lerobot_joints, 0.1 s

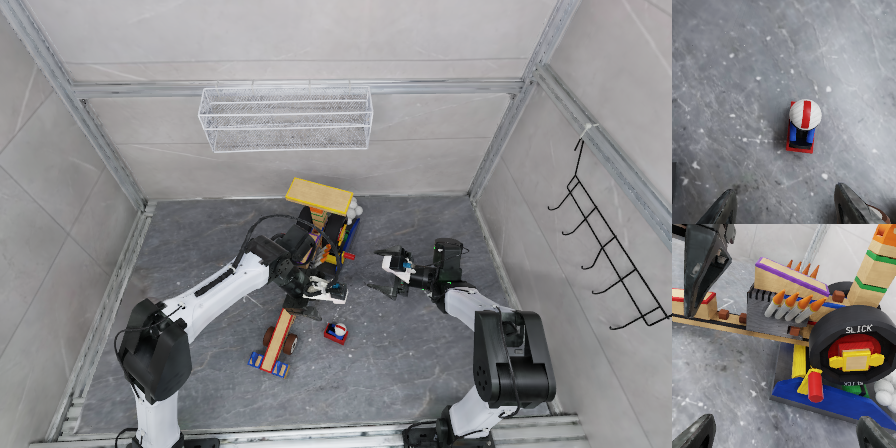R joints -2 96 47 14 -67 -54, 375 -167 146, 36 90 -24, 90 -27 34, 83. L joints -39 113 97 -60 28 67, 288 -25 129, -13 -51 -85, -95 30 -4, 58. Camera -67 -30 912, 61 -4 -79, -5 -100 2
{"right_j1.pos": -2.4, "right_j2.pos": 96.2, "right_j3.pos": 46.7, "right_j4.pos": 13.9, "right_j5.pos": -67.1, "right_j6.pos": -54.1, "right_grip.pos": 92, "left_j1.pos": -38.6, "left_j2.pos": 113.3, "left_j3.pos": 96.7, "left_j4.pos": -59.7, "left_j5.pos": 28.4, "left_j6.pos": 66.8, "left_grip.pos": 65}

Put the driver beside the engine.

{"right_j1.pos": -4.3, "right_j2.pos": 104.0, "right_j3.pos": 41.1, "right_j4.pos": 51.9, "right_j5.pos": -71.6, "right_j6.pos": -25.5, "right_grip.pos": 91, "left_j1.pos": -39.8, "left_j2.pos": 118.2, "left_j3.pos": 99.3, "left_j4.pos": -62.9, "left_j5.pos": 29.9, "left_j6.pos": 71.6, "left_grip.pos": 65}
